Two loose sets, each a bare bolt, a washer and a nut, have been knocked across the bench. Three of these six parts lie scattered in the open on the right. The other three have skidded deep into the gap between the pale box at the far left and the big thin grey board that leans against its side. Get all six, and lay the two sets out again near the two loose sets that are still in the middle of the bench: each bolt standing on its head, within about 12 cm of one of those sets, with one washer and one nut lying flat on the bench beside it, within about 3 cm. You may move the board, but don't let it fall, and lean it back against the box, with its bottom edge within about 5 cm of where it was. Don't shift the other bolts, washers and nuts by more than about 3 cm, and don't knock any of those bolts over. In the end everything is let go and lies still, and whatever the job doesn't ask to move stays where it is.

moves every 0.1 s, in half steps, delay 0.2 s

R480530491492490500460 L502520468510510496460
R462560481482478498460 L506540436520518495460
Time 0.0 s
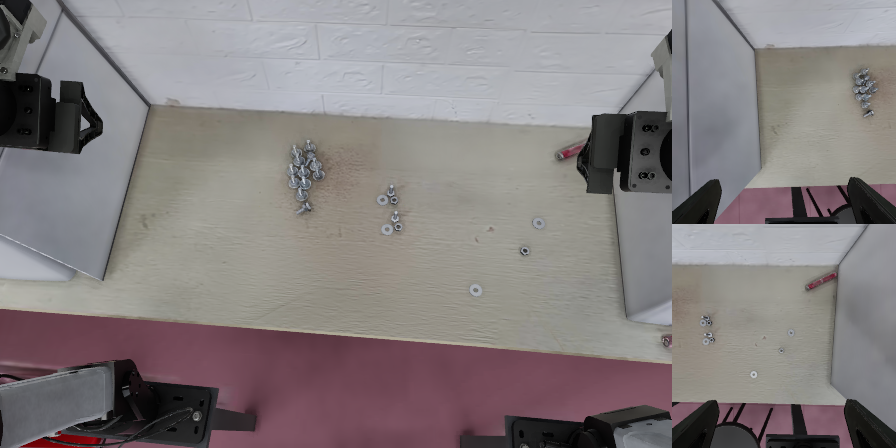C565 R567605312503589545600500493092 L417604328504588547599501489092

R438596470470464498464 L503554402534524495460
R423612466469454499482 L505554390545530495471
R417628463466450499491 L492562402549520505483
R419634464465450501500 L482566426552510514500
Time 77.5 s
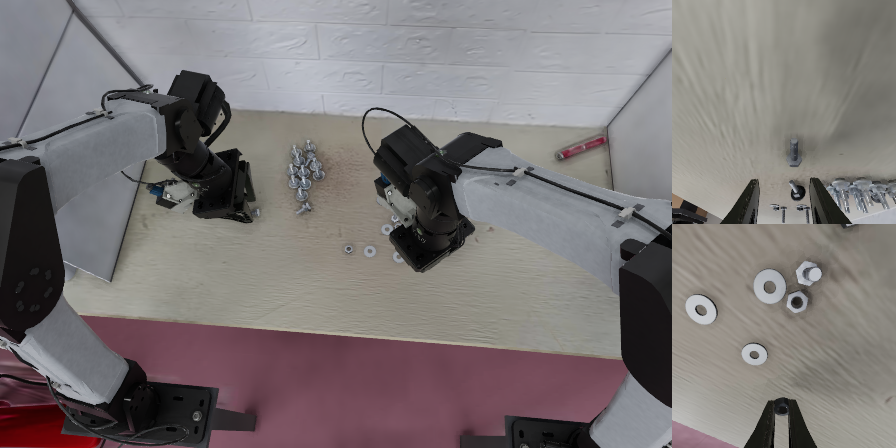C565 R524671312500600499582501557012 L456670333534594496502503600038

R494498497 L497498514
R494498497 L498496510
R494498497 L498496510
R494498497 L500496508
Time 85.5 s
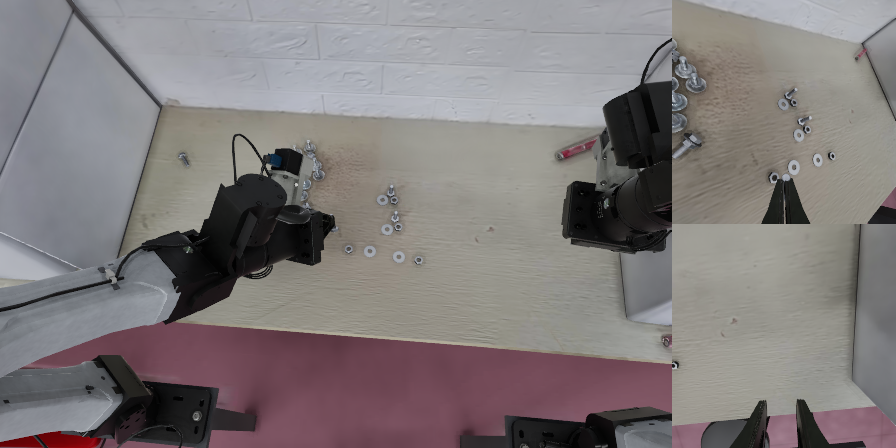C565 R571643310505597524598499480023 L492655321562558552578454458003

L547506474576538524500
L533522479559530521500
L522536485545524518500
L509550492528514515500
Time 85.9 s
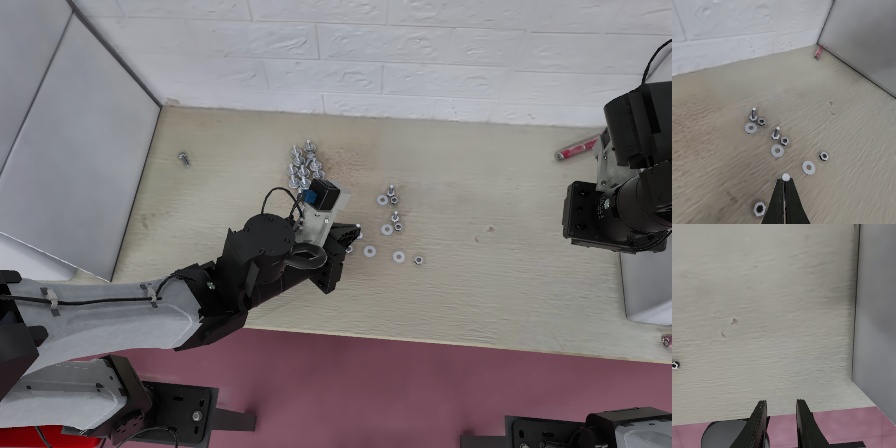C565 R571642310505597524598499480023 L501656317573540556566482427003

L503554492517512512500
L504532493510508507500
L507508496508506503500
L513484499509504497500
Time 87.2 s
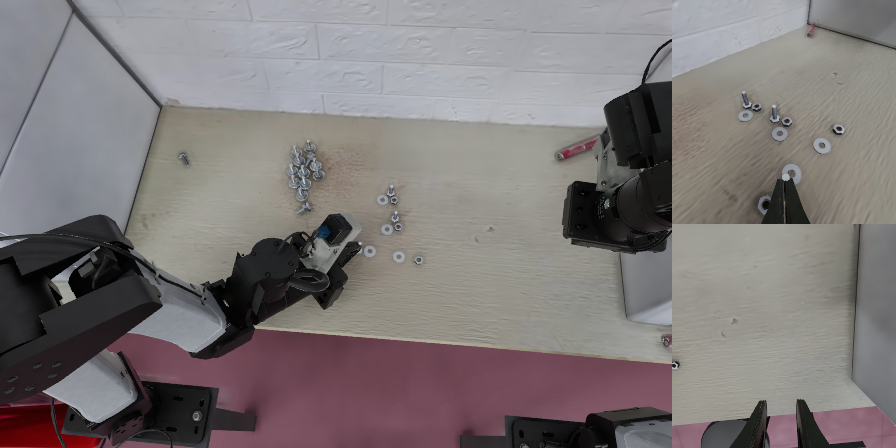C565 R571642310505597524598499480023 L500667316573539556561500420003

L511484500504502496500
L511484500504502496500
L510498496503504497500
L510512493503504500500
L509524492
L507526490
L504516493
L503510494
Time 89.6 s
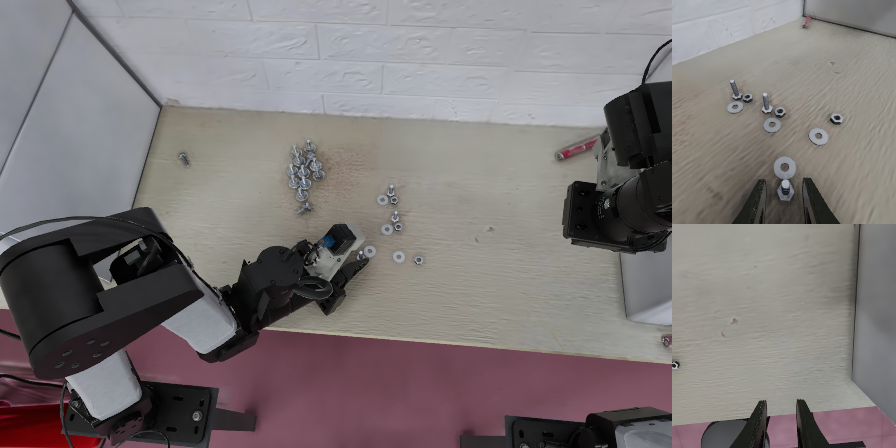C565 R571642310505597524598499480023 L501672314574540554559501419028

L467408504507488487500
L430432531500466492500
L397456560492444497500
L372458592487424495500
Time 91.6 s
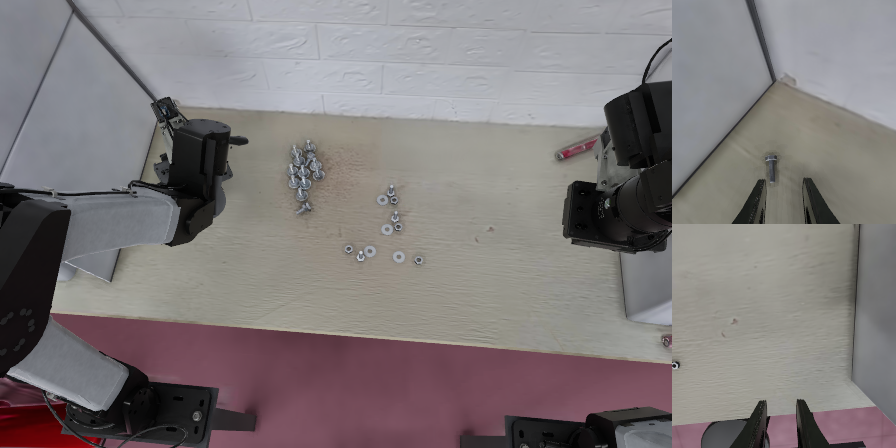C565 R571642310505597524598499480023 L428664359460552576589502546028

L476510504500490500500
L477496502503490500500
L479494504504490499500
L480494502504492499500
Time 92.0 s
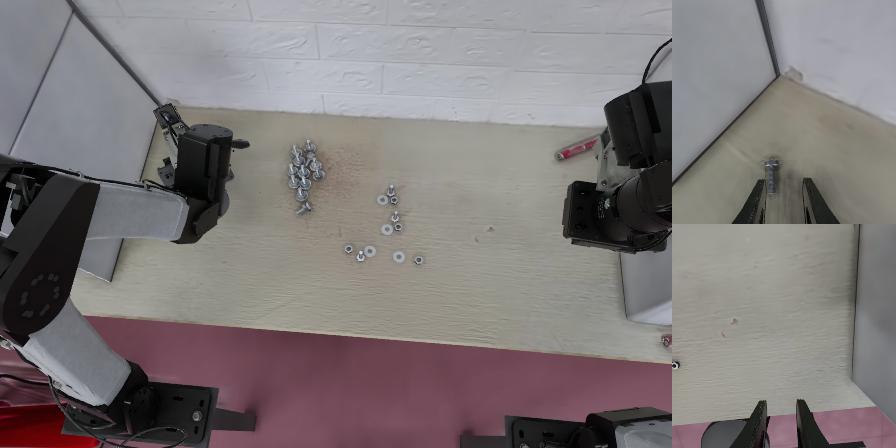C565 R571642310505597524598499480023 L426669361458551575588502548028

L480494502503492500500
L479496501503492500500
L479496501503492500500
L479498501500492500500
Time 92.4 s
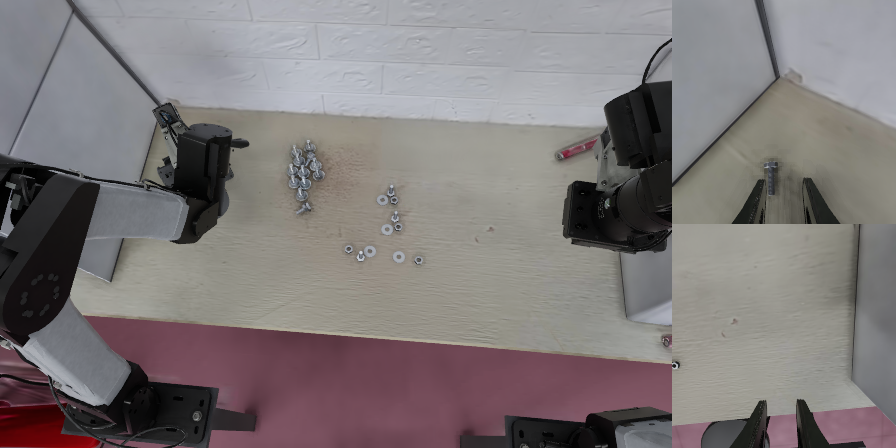C565 R571642310505597524598499480023 L427668361458550576588501548028

L480500500500492500500
L480498500500492500500
L480498500500492500500
L480498500500492500500
L480498500500492500500
L475514499499492501500
L473528501499494501500
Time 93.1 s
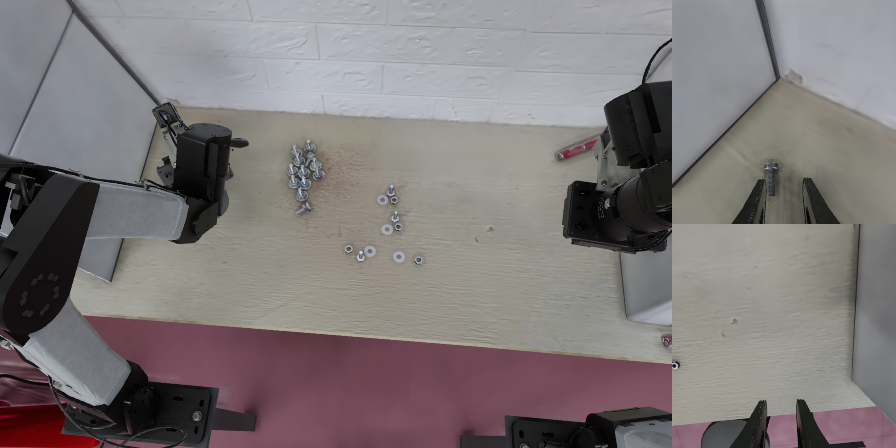C565 R571642310505597524598499480023 L426668361458550575588501548028

L479536498
L485538493
L492526494
L494518497
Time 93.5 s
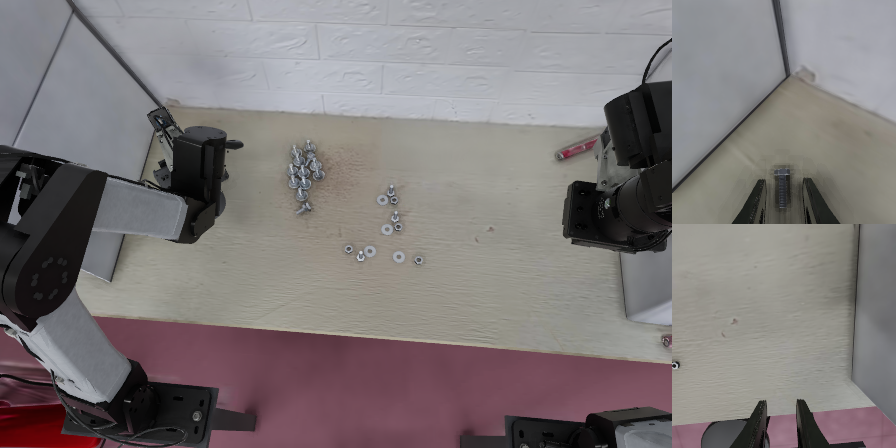C565 R571642310505597524598499480023 L423672362456550574586501551028

L494510497
L494508497
L494506497
L496506498
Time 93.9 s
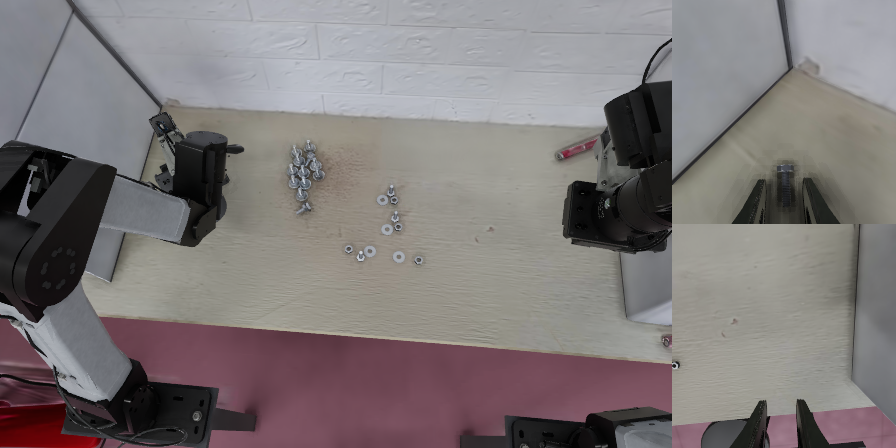C565 R571642310505597524598499480023 L423674361455550574586501551028

L496506498
L496506498
L496506498
L496506498
L497506497
L499504499
hold
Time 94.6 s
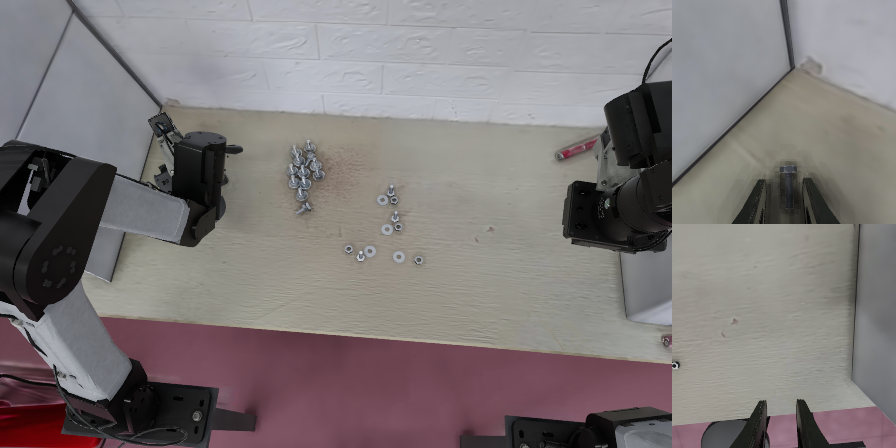C565 R571642310505597524598499480023 L422674361455550574586502551028

hold
L500508497499502499495
L502512496499502499495
L500512494497502500492
L500512494497502500492
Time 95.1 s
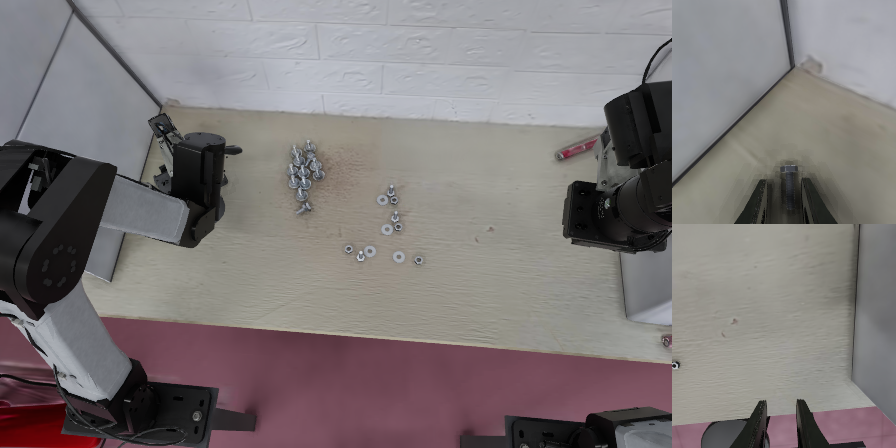C565 R571642310505597524598499480023 L422675361455550574586501551025

L502512496497502500492
L503512494496502498493
L503512494494502500494
L504512496496502498495
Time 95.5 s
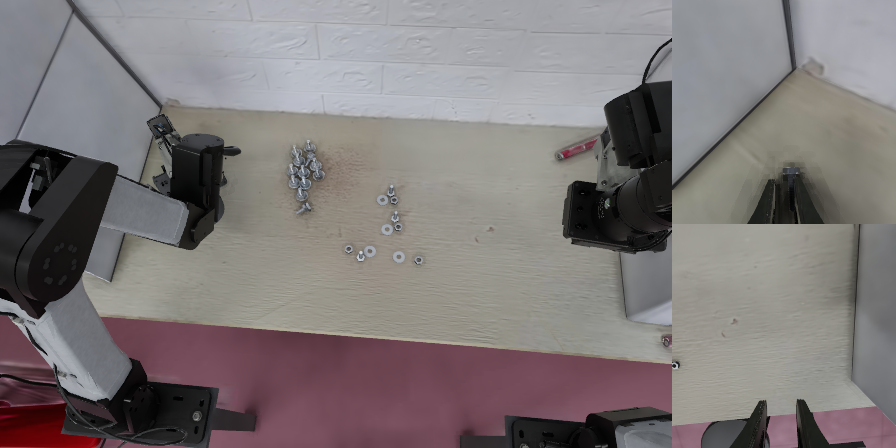C565 R571642310505597524598499480023 L421675361455549574586501551013

L504512496496502498495
L506512494496502498495
L508486509500502497500
L512462521506502494500
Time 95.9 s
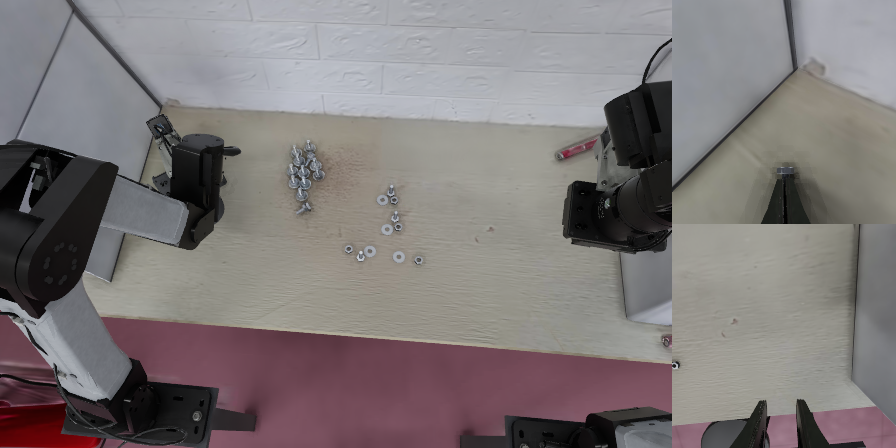C565 R571642310505597524598499480023 L421675361454549574586501552003

L515430522504504496500
L517398520507506496506
L534390515507516504500
L549396511504526513500
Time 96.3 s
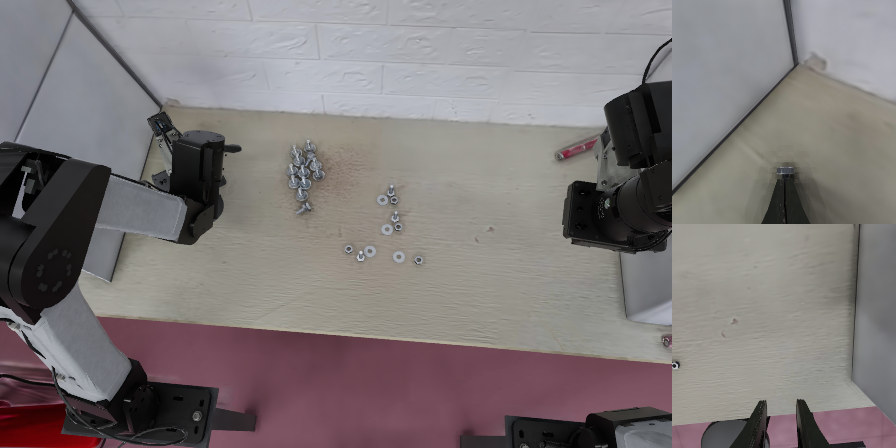C565 R571642310505597524598499480023 L421673360454553572586505551003

L572422492488542528500
L597434479477554539500
L608432477475564543500
L609428478476566545500
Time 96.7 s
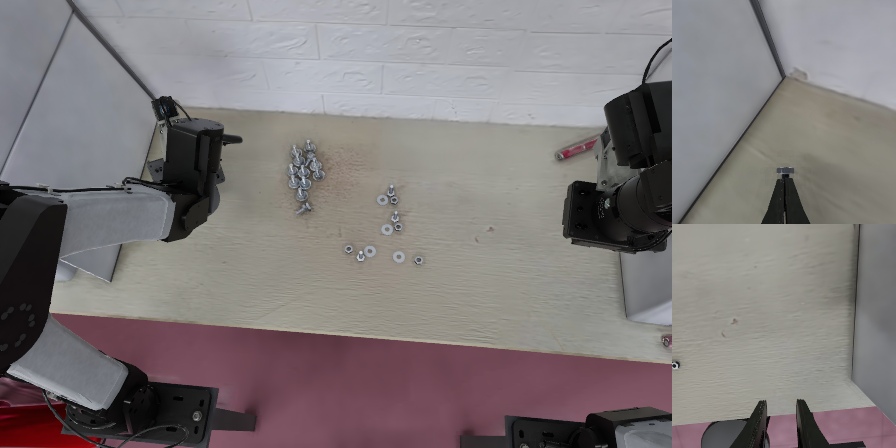C565 R571642310505597524598499480023 L426665357459555572591518538003

L609430475478568546500
L611432474478570546500
L609434473479572548500
L609434473481572546500
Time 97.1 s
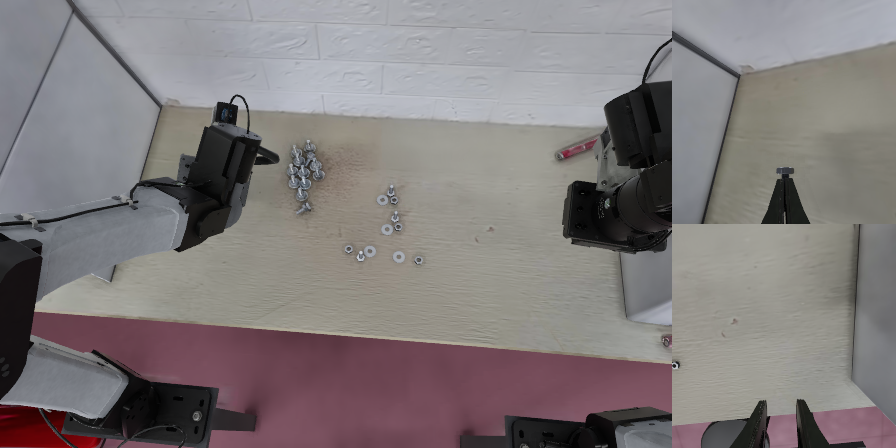C565 R571642310505597524598499480023 L441661350469562572589546498003

L610436470482574545500
L610440467482574545500
L611444465485574545500
L612448464486574544500
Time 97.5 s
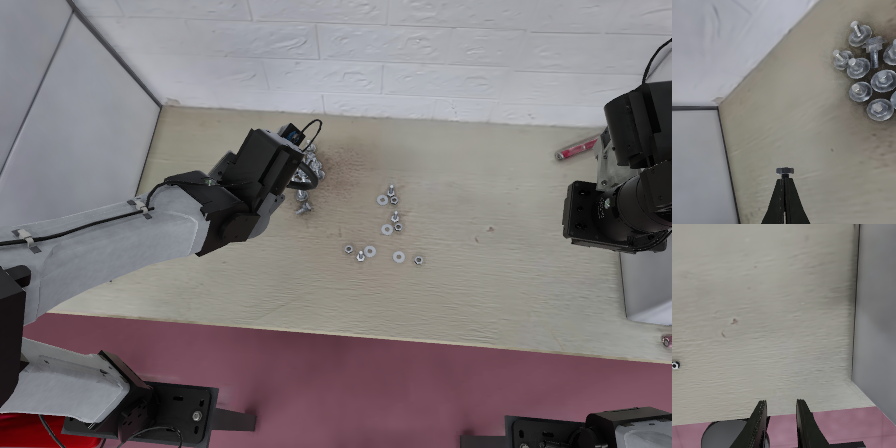C565 R571642310505597524598499480023 L456658342478569569564564457003

L610458461483576546500
L607470458482576548500
L607474458482576548500
L608476457483578546500
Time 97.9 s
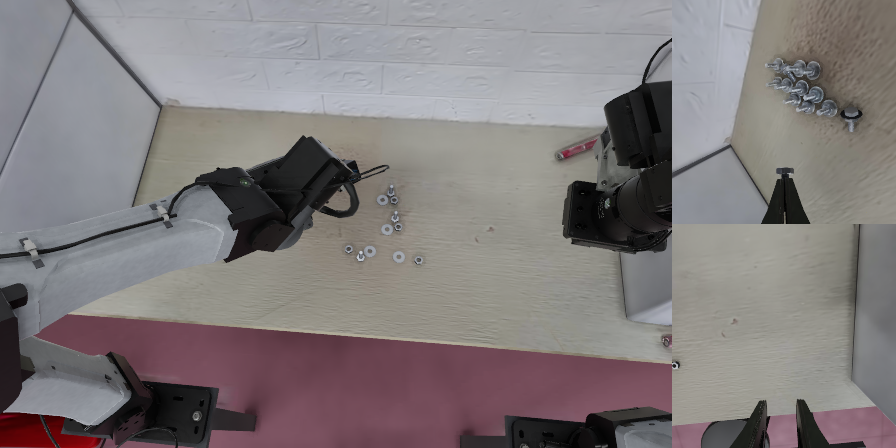C565 R571642310505597524598499480023 L471653335486573567524568431003

L610478456485578545500
L608480454486580546500
L608482451485580548500
L607484450485580548500
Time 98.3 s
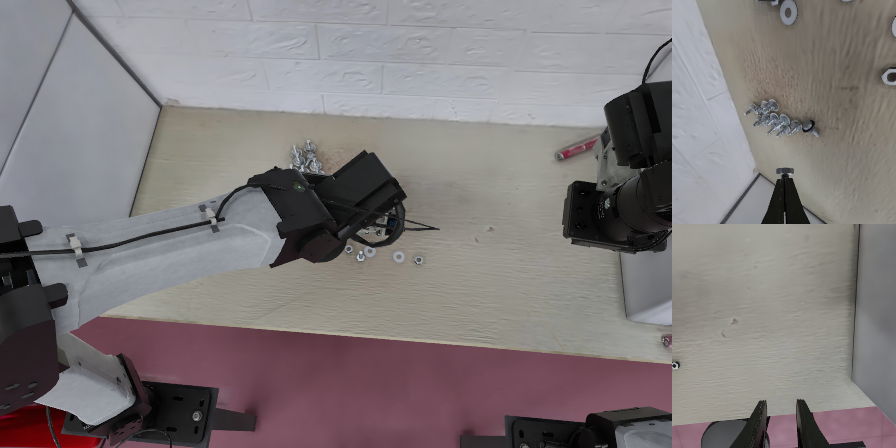C565 R571642310505597524598499480023 L486653328491578562476559423003

L607486450485582545500
L606488448486582544500
L606490446488584545500
L607492444488584545500
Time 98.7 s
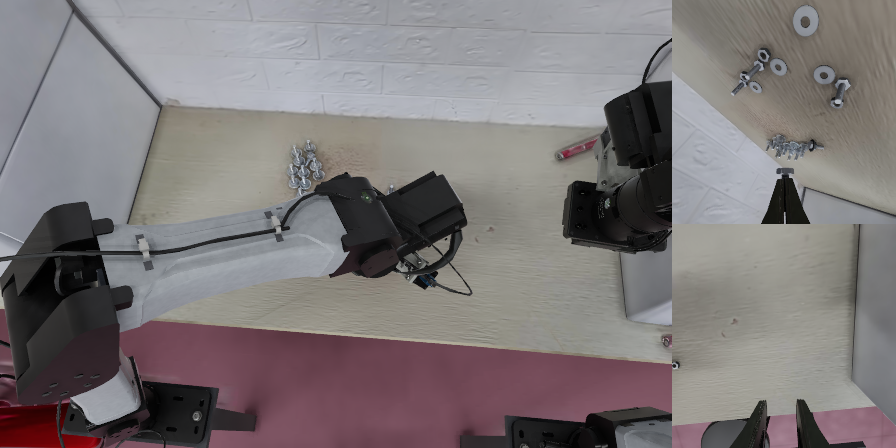C565 R571642310505597524598499480023 L501653320493582557433539436003

L596498447488578542500
L586502454488570537500
L560526467488552528500
L541546477488538520500
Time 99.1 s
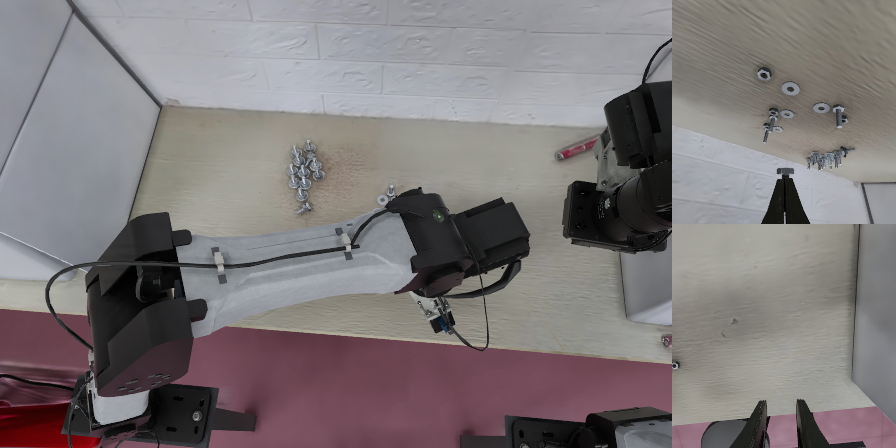C565 R571642310505597524598499480023 L515654313494584553407514467003

L520558483488524514500
L516558488490514507500
L507540487493508504500
L500524486494506506500
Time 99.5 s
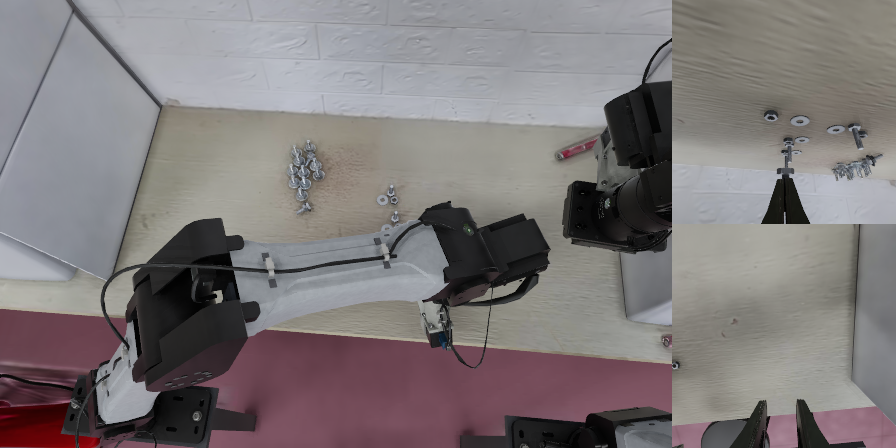C565 R571642310505597524598499480023 L520662311494587550401502484003

L503510486496504501500
L505504487
L505504487
L503502489
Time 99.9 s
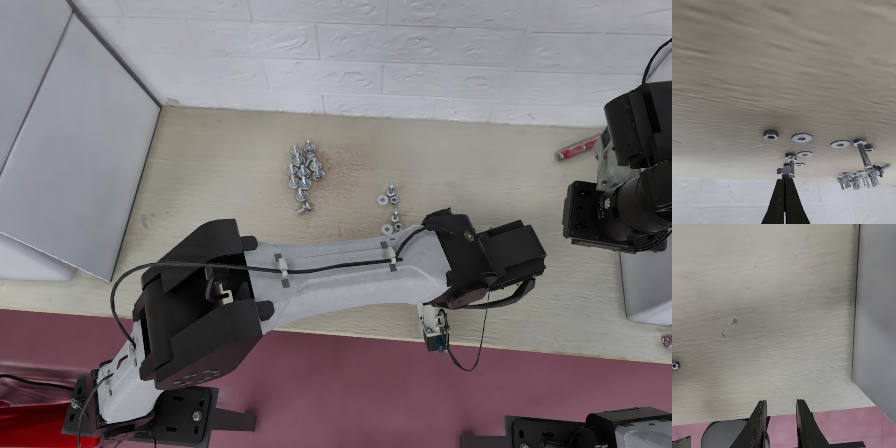C565 R571642310505597524598499480023 L520666311493587548401500486003

L503502489
L503502489
L503502489
L503500489
L504500490
L504500490
L504498490
L503498492
L504498493
L504498493
L504498493
L504498493
L503498492
L503498494
L503498494
L502498496
L502498496
L502498496
L502498496
L502498496
L502498496
L502498496
L502498496
L502498496
L496516496499500501500
L490532493497502503500
L489538494
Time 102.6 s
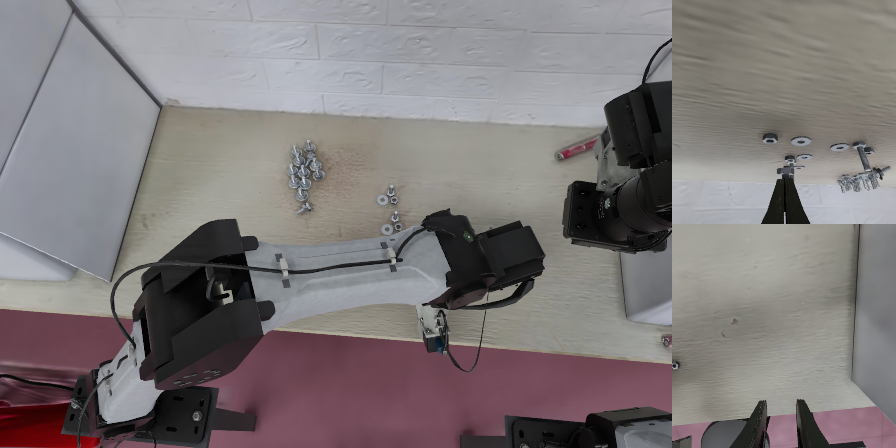C565 R571642310505597524598499480023 L520667310493588548401500486003

L490536496
L494524497
L496518498
L497510500
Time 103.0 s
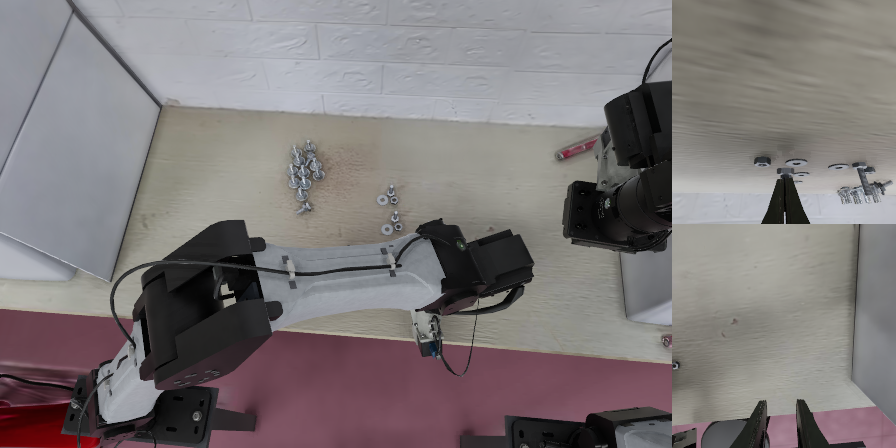C565 R571642310505597524598499480023 L519672310493588547401499486003

L500508500
L500506500
L500506500
L500508500
L500506500
L500506500
L500508500
L500508500
L500508500
L500506500
L500506500
L500506500
L497510503
L498514504
L497514506
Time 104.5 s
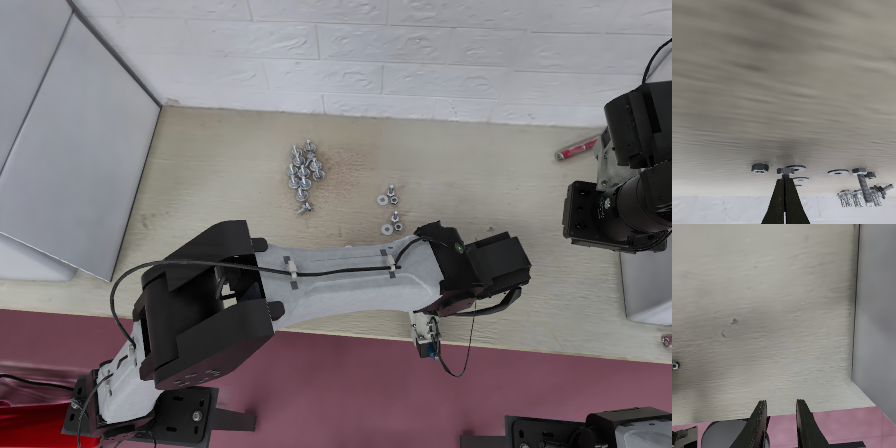C565 R571642310505597524598499480023 L519673309493588547401499486003

L496514504
L496512504
L496510504
L494510506
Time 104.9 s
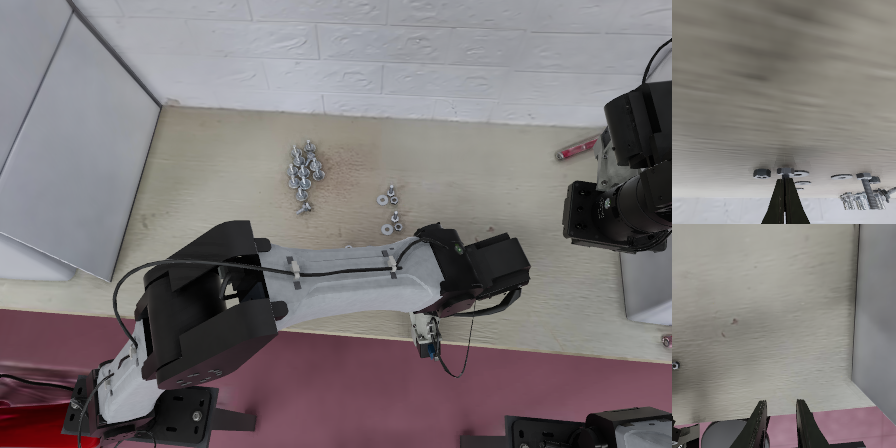C565 R571642310505597524598499480023 L519674310494588547401500487003

L494510503
L494510503
L494510503
L493510504
L493510504
L493510504
L494510503
L494510503
L494508503
L494510503
L504480504500500497526
L513450507500500492526
L514418503500500492514
L520384503503500489500
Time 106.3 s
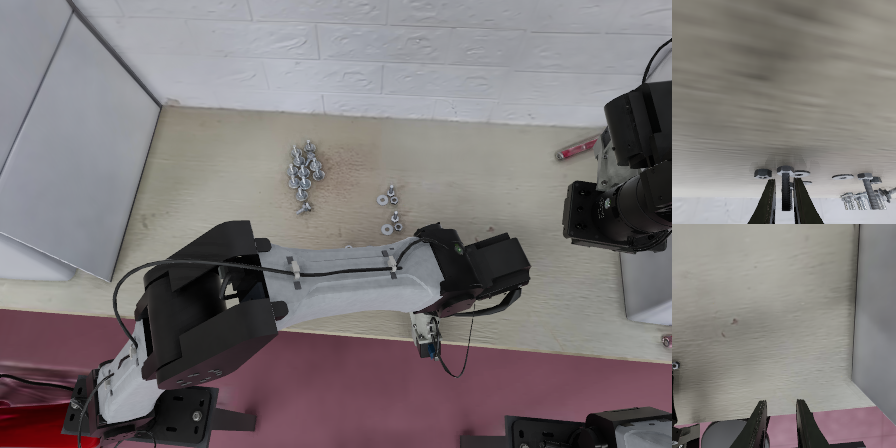C565 R571642310505597524598499480023 L519674310494588547401499487021

L521378505502494482500
L515384505499486476500
L500402506491468467500
L489418508482454459500
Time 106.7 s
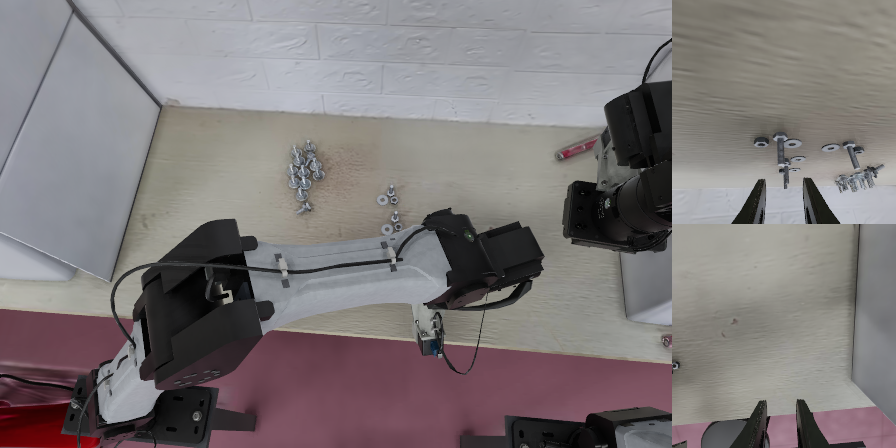C565 R571642310505597524598499480023 L519665309491589545401496487028

L473428515474436450500
L463430519469426447500
L453436512463422450500
L452446505459420451500
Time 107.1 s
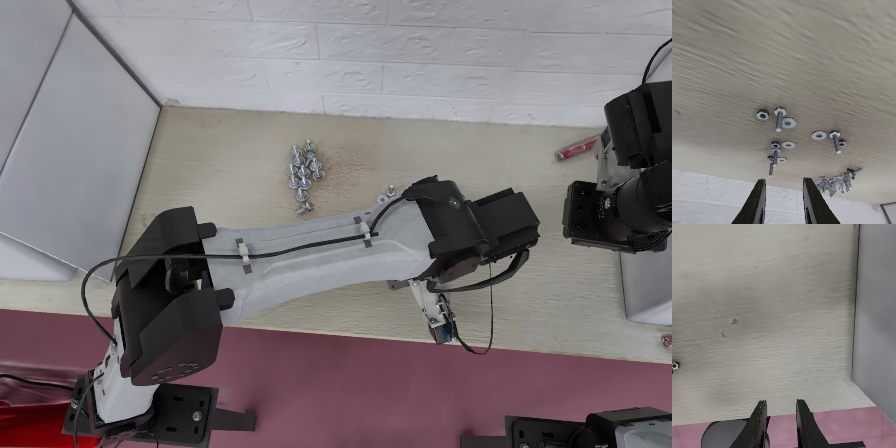C565 R571642310505597524598499480023 L516658310496594535406508467028

L452450499457420450500
L452450496456420451500
L459446498457420450500
L462444501459420448500
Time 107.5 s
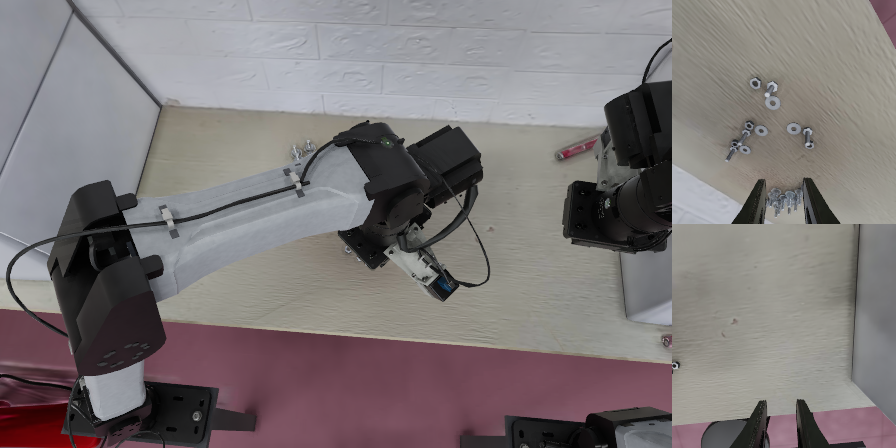C565 R571642310505597524598499480023 L507653312505599516429515431028

L462432498459420445500
L460420496460420444500
L470420495468434450500
L479430492474446458500
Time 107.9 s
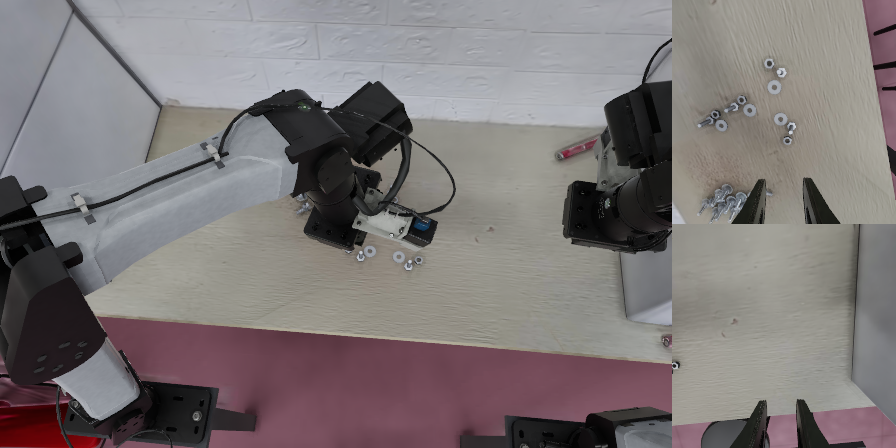C565 R571642310505597524598499480023 L499648314524597503467511406028

L493470493478468477500
L499502496482484490500
L501506499489494494500
L500504503493496498500
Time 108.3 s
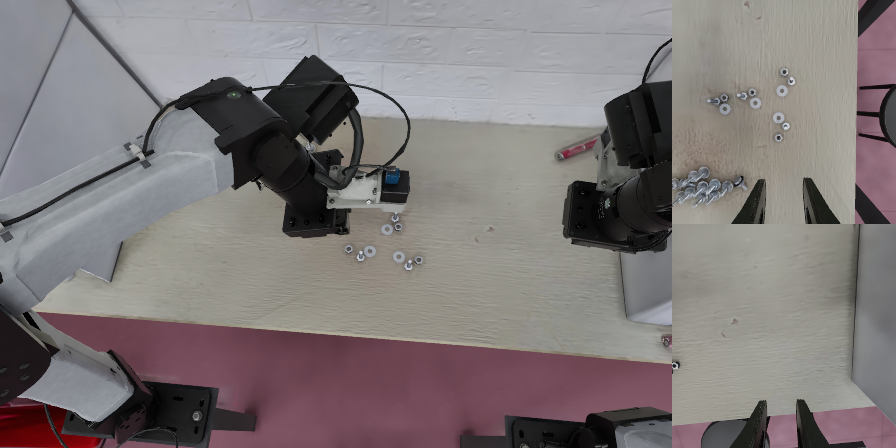C565 R571642310505597524598499480023 L496642313540592500492503400028

L498500504496494498500
L497494506497494497500
L497492506497494497500
L497492506499496496500
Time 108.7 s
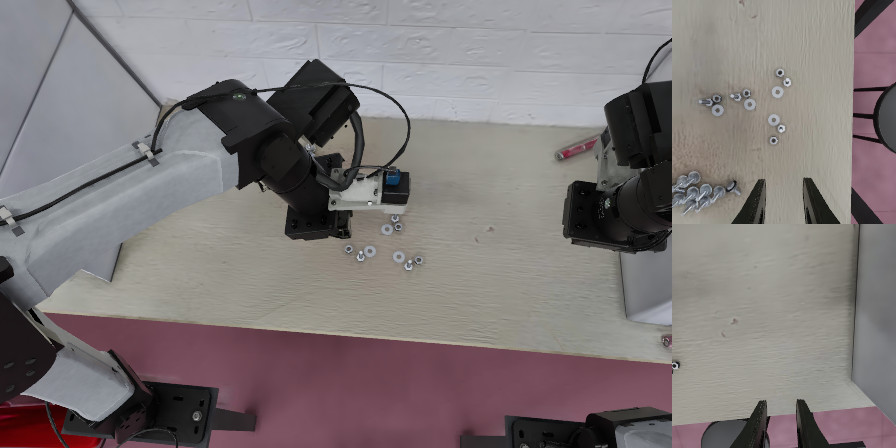C565 R571642310505597524598499480023 L496643313540592497492500400028

L497492506499496496500
L497492506497496497500
L497492506497496497500
L497492506499496496500
L497492506499496496500
L497492506499496496500
L497492506499494496500
L497492506499494496500
L496492504
L497492503
L498492504
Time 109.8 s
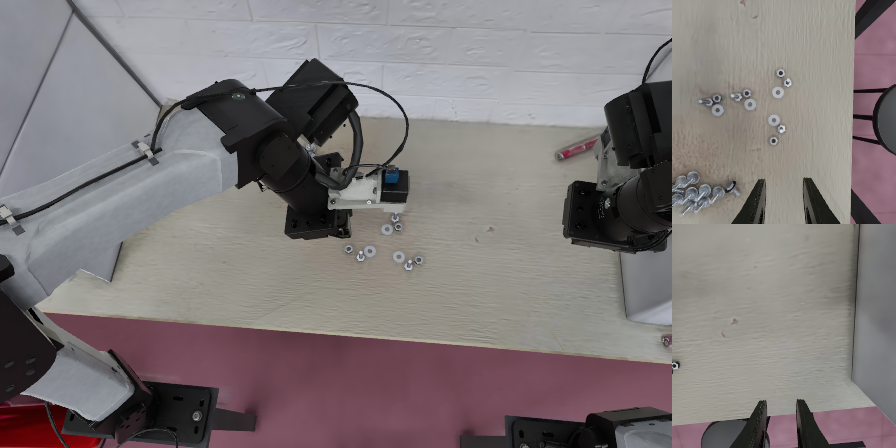C565 R571642310505597524598499480023 L496644313540592497493500400028

L498490504
L498490504
L497490503
L498490504
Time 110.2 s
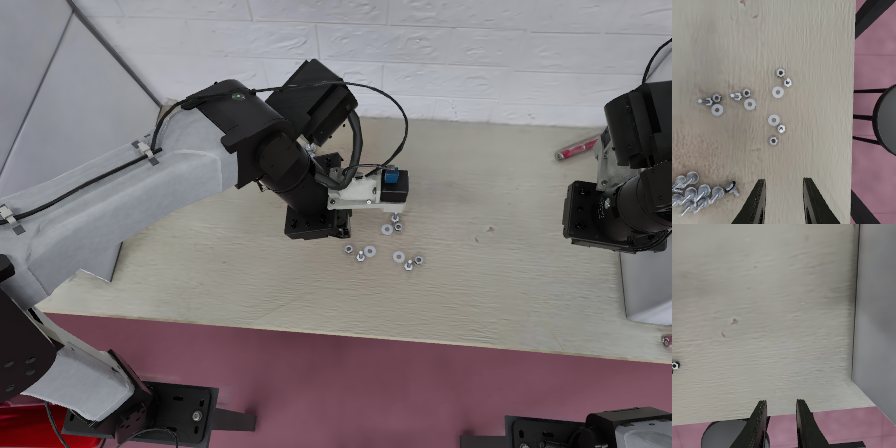C565 R571642310505597524598499480023 L496644313540592497493500400028

L498490504
L498490504
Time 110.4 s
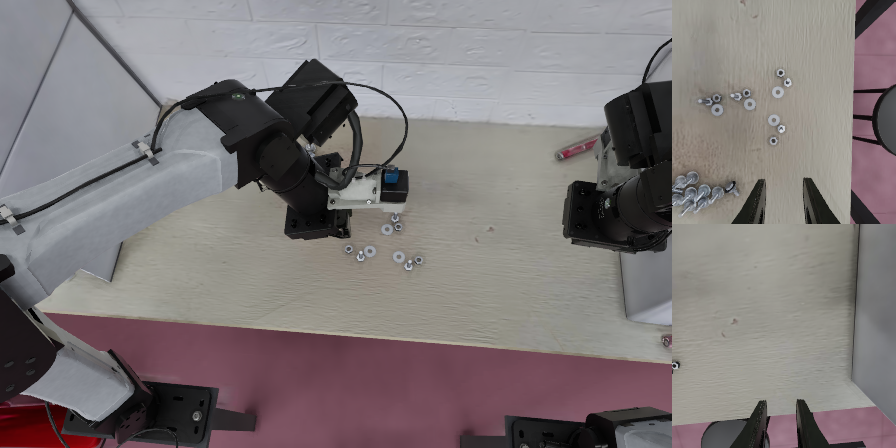C565 R571642310505597524598499480023 L496644313540592497493500400028

done
